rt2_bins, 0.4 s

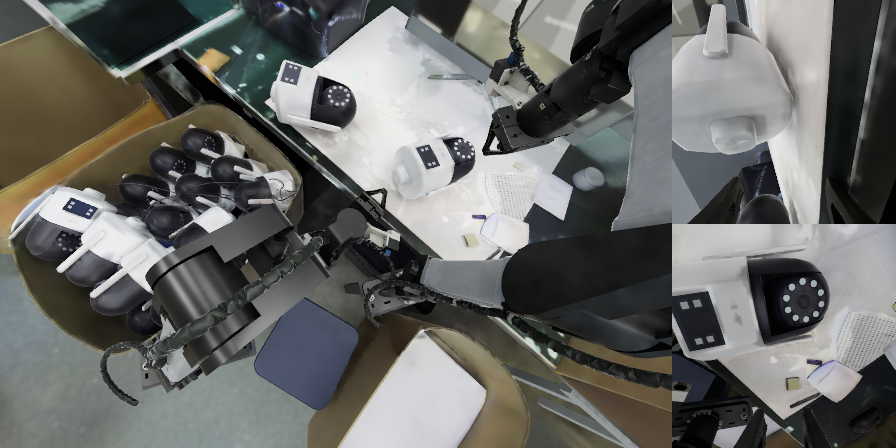R 208 -397 219, 9 -15 -99, -1 -99 15, 26. L 219 -220 36, 51 -82 -27, -9 26 -96, 60. Camera 56 -6 558, 23 -18 -96, -26 -96 12

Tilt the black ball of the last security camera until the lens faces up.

0 128 128 128 128 128 128 184 125 130 123 132 129 128 90
